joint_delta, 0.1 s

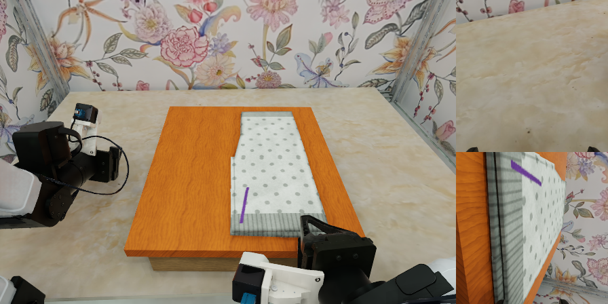R joints 104 88 49 -71 69 24, 106 -77 143, 94 11 -33, 33 0 94, 34. L joints 1 87 16 49 3 11, 369 305 80, 93 -4 -36, -10 -98 -16, 68. Camera -98 38 472, 75 -2 -66, -3 -100 0

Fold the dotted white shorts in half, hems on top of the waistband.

R506503508482498518501 L500500500500500500499
